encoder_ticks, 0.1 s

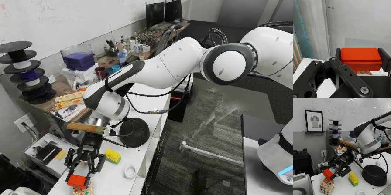R joints 0 72 24 -64 53 113 53, 648 409 112, -24 91 -33, 97 25 -1, 64. Camera 356 477 633, 33 -70 -63, -90 -43 0
2053,2864,2316,1317,2647,3337,2656,64

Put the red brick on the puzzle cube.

2063,2901,2315,1354,2642,3331,2653,48
